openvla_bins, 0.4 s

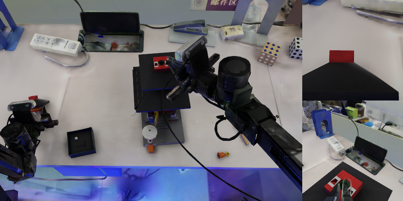R 49 -93 689, -69 -49 54, 71 -62 34, 3. L -389 33 940, -14 -64 75, 99 -14 7, 57. Camera 862, -1 -48 -88

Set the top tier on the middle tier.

128 128 128 128 128 128 6 128 128 129 128 127 129 64
